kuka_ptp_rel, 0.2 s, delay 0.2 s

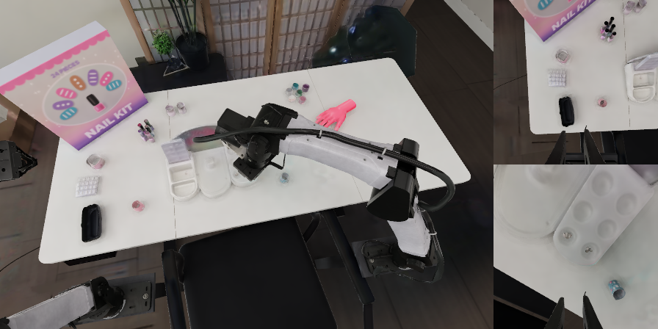R joints 55 131 127 -77 4 15, 278 -11 128, 12 9 -99, 65 -76 1, 16. L joints 13 78 98 -85 6 13, 275 449 311, 45 1 -89, -1 -100 -1, 15. Camera 14 39 724, 43 -6 -90, -14 -99 0

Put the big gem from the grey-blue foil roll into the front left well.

R: PTP_REL {A1 -0.01, A2 0.02, A3 0.05, A4 -0.04, A5 0.00, A6 0.00}
R: GRIP(14.8)
L: GRIP(15.2)
